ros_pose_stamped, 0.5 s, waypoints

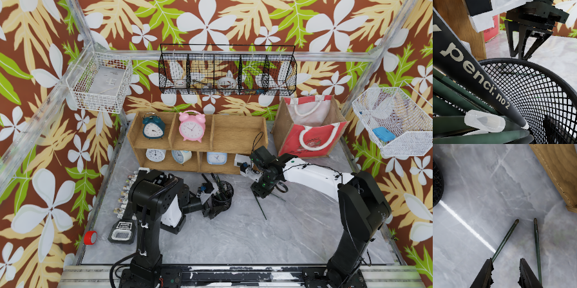R 306 -83 53, 15 14 -98, 74 -67 1, 30. L 282 66 47, 34 -92 -19, -94 -35 1, 83. Camera -124 97 872, 64 -1 -77, 0 -100 1
right_pose: {position: {x: 0.3062, y: -0.0827, z: 0.0529}, orientation: {x: -0.909, y: -0.405, z: -0.096, w: 0.037}}
right_gripper: {position: 0.0303}
left_pose: {position: {x: 0.2817, y: 0.0658, z: 0.0465}, orientation: {x: 0.636, y: -0.437, z: 0.520, w: 0.367}}
left_gripper: {position: 0.0832}

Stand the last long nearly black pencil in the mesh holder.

right_pose: {position: {x: 0.2974, y: -0.0864, z: 0.0502}, orientation: {x: -0.911, y: -0.404, z: -0.074, w: 0.035}}
left_gripper: {position: 0.0775}
